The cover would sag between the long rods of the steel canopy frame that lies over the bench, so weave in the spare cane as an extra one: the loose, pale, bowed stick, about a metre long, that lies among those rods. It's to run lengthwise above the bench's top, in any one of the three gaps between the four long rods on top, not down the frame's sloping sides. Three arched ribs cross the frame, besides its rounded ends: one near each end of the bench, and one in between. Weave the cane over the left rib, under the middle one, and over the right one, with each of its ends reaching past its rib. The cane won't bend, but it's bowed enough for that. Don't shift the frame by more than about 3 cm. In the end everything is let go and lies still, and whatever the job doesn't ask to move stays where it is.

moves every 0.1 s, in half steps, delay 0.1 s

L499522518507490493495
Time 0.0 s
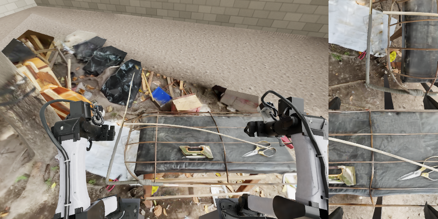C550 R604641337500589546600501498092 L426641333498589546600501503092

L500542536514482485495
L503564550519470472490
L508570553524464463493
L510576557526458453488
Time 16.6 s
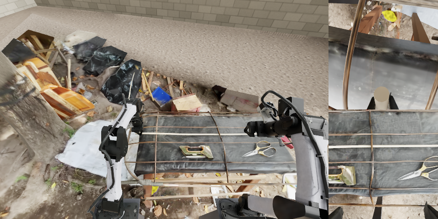C550 R604641337500589546600501498092 L458699367509598485488516598012

L500496500
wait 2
L506498501500502498490
L511500502
L525504504
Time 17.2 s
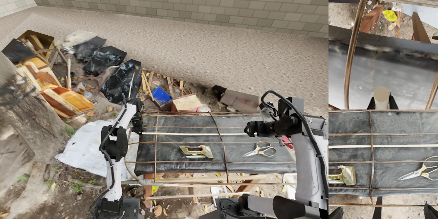C550 R604641337500589546600501498092 L458698367509598485488516598012

L537508503
L549512501
L553514503499500496490
L554516505502500498490
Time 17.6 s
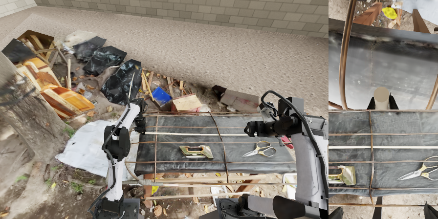C550 R604641337500589546600501498092 L464699367510598485490516598012

L554516506506498497490
L552516509512498500490
L548516506516498501490
L533516494517498503490
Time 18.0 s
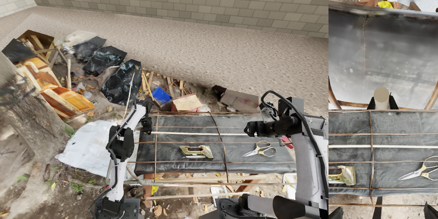C550 R604641337500589546600501498092 L473701370512599490491511599012

L521506490521498504490
L508500488523498506490
L498498486524496508490
L491498485518496509490
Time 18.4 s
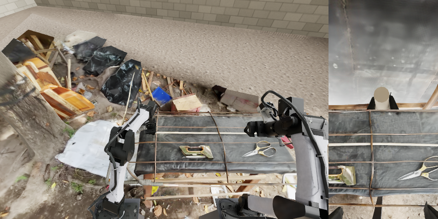C550 R604641337500589546600501498092 L479704371514599503492498600012

L489498486514496508490
L487498486508498509490
L485498486505498507490
L486498488503498508490
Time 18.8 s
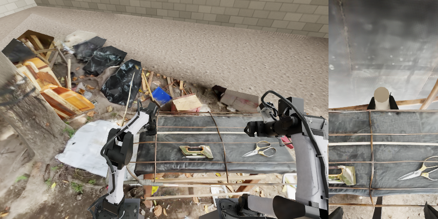C550 R604641337500589546600501498092 L479704371513599510491492599012

L486498488501498508490
L488498488501498508490
L488498490501498506490
L491498494
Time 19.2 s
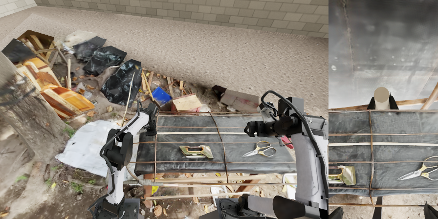C550 R604641337500589546600501498092 L479704369512599510491491599012

L493498497
L494498501
L496498501
L496498503
L496498503
L496498503
L496498503
L496498503
L496500503
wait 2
L496500501500500502515
L496500501500500502515
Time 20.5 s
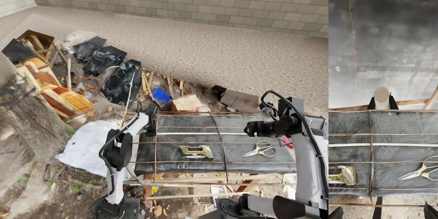C550 R604641337500589546600501498092 L478703369511599510490491599013

L498500502502500502513
hold
L506500497
L506498499
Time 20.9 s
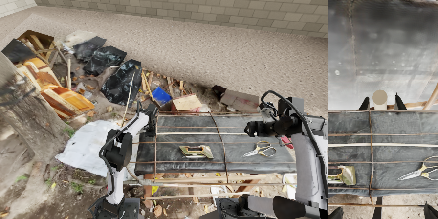C550 R604641337500589546600501498092 L477704369509599511490490599026

L504486497
L502474498
L497448494
L493424493
